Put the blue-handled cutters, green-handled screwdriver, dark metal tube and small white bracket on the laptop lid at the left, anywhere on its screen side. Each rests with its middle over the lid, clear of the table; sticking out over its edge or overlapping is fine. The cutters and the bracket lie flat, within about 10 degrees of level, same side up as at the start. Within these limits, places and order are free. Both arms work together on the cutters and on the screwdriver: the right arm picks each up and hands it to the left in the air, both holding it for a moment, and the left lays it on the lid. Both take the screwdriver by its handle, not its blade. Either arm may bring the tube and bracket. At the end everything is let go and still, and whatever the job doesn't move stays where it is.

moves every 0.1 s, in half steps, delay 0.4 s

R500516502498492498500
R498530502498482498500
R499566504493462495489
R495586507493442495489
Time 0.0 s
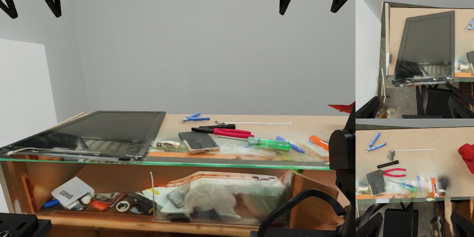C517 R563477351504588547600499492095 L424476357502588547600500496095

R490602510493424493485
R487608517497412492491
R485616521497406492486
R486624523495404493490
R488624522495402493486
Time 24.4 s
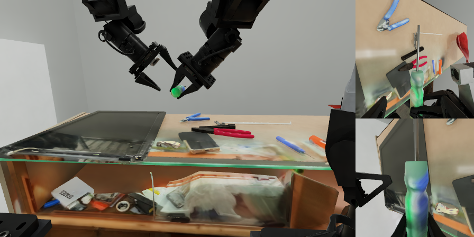C517 R496520373438570536570570487025 L492512386572568515570429491074

L500504498
hold
hold
hold
L509512503502500502500
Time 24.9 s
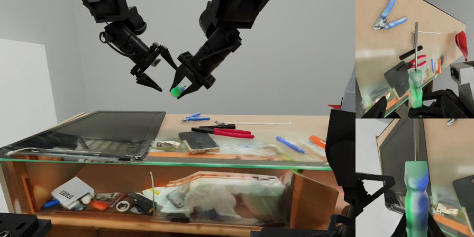C517 R496520373438570536570570487025 L493513385572568514569428491074

L521522502504502501500
L531532505506502501500
L534536510506502501500
L529528517507500503500
L524520522507496503500
L516512520507496503500
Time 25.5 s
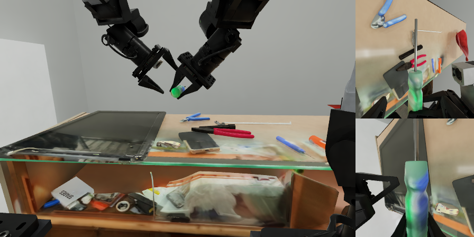C517 R496521373438570536570570487025 L495515384573567513569428489074

L511504516506496501500
L504502511504496501500
R498496502 L502502510
R498496502 L499502508
R498496502 L497502507
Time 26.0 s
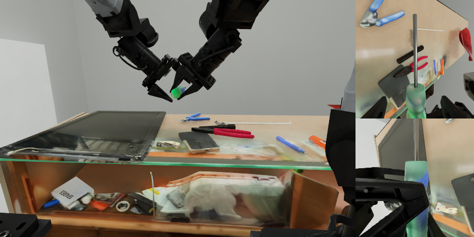C517 R496521373438570535571569486025 L501520385573567512568428488074

R498496502 L497502507503498504463
R498496502 L497502507503498504463
L497502507503498504480
L497500505
L499498504
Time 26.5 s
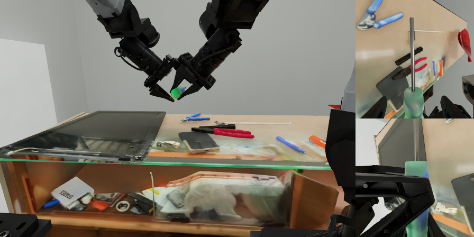C517 R496521373438570535571569486025 L502520386573567513568428488066

hold
L500496502502500500463
L500496502502502500463
L498498502502500502476
L498500502502500502476
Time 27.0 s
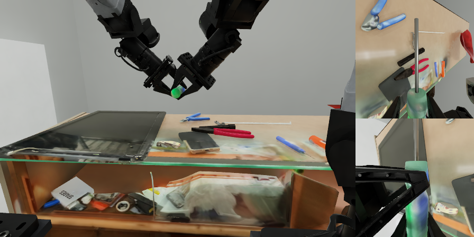C517 R496521373438570535571569486025 L502521386572568514569429488038

L498500502502500502476
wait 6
R500498502502500500528
R500498502500500500528
R500498500500500500524
L503496495
L505494493495502495490
L505494493495502495490
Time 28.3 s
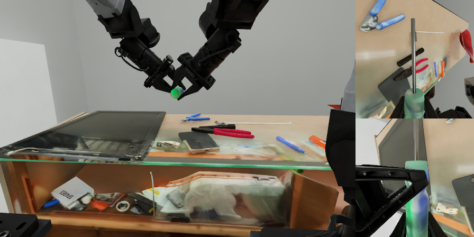C517 R496521373438570535571569486039 L501521387572568515570429487025

R511488492 L505494493495502495490
R522478486 L505494493495502495490
R550448471500498500500 L488496500492494501490
R574422457502496498500 L471498509490484510490
R580446468509474484495 L432500528483464527490
R567486476515452469495 L398506542475448543490
R547542488515432457491 L361516555471432556490
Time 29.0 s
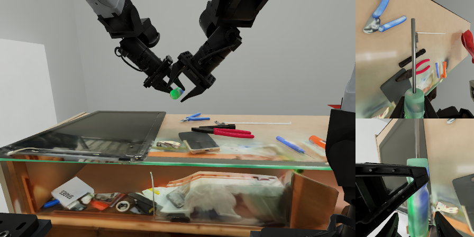C517 R497519372438570535571570487051 L501521387571568515570430487025

R537578491514424451494 L339532555466422563490
R534588496514420451489 L329550544465416567490
R536580500518418450492 L326554539467412569490
R540572505522416451491 L324556537472410572490
R543572505520414454495 L322550540478408571490
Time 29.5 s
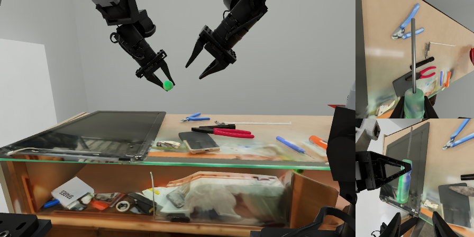C517 R509507375439571535579561513043 L491518393557579522580441508025

R545576504516412454500 L322548538484410570490
R547578502515410457500 L323548533490412569490
R546576498511410457500 L347538521492426560490
R546574494509408460500 L374526512495440552490
R548572494507408460500 L411510502497458539490
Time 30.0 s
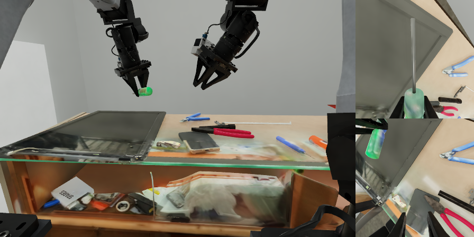C517 R514518383448583520570529565031 L463527405509597524578478559025

R547574492503408461500 L438500495499474529490
R549572487500412464500 L452496490500482520490
R548572485498414464500 L459498489499488518490
R543562476492430469500 L462498491499490516490
R537554469487446474500 L462498491497490517490
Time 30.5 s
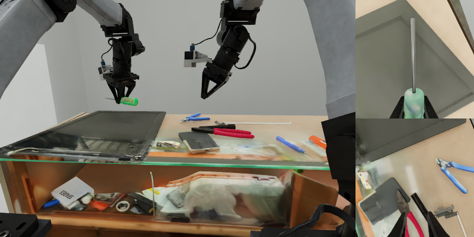C517 R519526391458590512533503594031 L447533410482596520560494580025

R528542463483466483500 L466500490497492515490
R521534458479482487500 L472500491498494511490
R517532456478492492500 L483500495499498506490
R515530457477496494500 L493502497
R513530457477500494500
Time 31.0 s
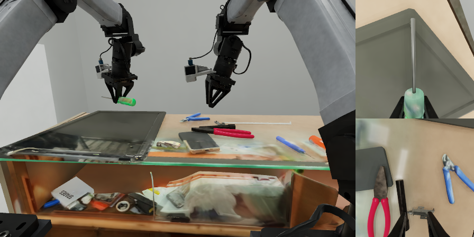C517 R524533396471596506490490599031 L444532410477595520556497583025

R513530457477500494500 L504496501
R512528463479502496500 L504496501
R509522470483502497500 L504496501
R506514479487502498500 L504496501
R505508485494502499500 L504496501
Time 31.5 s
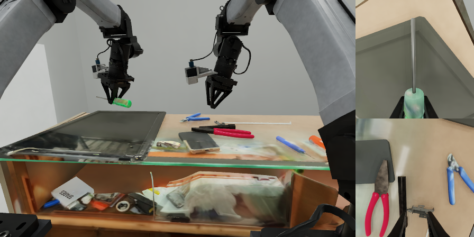C517 R525534395474596503483492598031 L441533409472594518554500584025

R503504491 L504496501
L504496501
R499494504 L504496501
R499494506 L504496501
R499494506 L502496502
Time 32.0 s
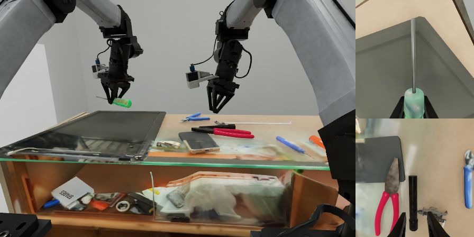C517 R527537391475597496483500599031 L441533409472594518554500584025

R499494506 L502496500
R499494506 L504496501
R499494506 L504498499
R499494504 L502496500
R499494504
R498494502
R498494500
R500494500
R500494500
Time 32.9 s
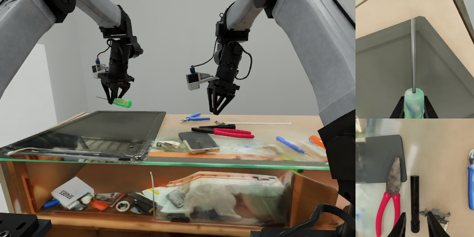C517 R527538391475597496483500599031 L441533409472594518554500584025

R500494500
R500494500
R500494500
R498508498 L502520498
R496522499 L501540496
